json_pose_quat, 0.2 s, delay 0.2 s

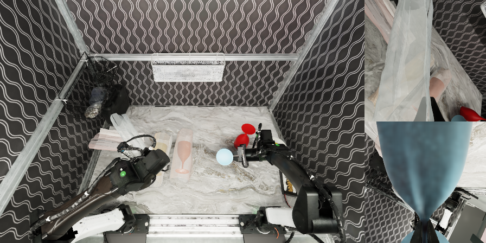R 258 -157 174, 16 87 -46, -87 -10 -49, 9. L 220 202 273, 81 11 -58, 51 -63 58, 3. Camera -120 56 908, 63 0 -78, 0 -100 0
{"right": {"position": [0.258, -0.157, 0.174], "rotation": [0.479, -0.712, 0.471, 0.202], "gripper": 0.009}, "left": {"position": [0.220, 0.202, 0.273], "rotation": [0.150, 0.794, 0.401, 0.432], "gripper": 0.003}}

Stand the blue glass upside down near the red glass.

{"right": {"position": [0.240, -0.168, 0.190], "rotation": [0.487, -0.632, 0.521, 0.303], "gripper": 0.000}, "left": {"position": [0.223, 0.273, 0.262], "rotation": [0.058, 0.744, 0.487, 0.454], "gripper": 0.000}}
